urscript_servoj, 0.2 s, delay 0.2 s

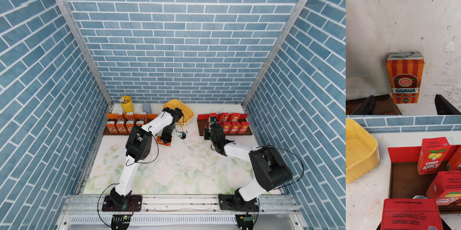R joints 22 92 40 18 16 11, 414 -199 105, 84 1 -54, 2 -100 0, 46. L joints -34 132 115 -76 -8 69, 372 85 68, 2 15 -99, -97 23 2, 74. Camera -116 51 890, 64 -1 -77, 0 -100 1
servoj([0.3757, 1.6093, 0.7021, 0.3162, 0.2869, 0.1862]) # right
rq_move(127) # right
servoj([-0.5853, 2.3112, 2.0031, -1.3349, -0.1363, 1.2074]) # left
rq_move(49) # left

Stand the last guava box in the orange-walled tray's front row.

servoj([0.3451, 1.6478, 0.7358, 0.3365, 0.2515, 0.1496]) # right
rq_move(140) # right
servoj([-0.5862, 2.3128, 1.9532, -1.2470, -0.1358, 1.1973]) # left
rq_move(48) # left
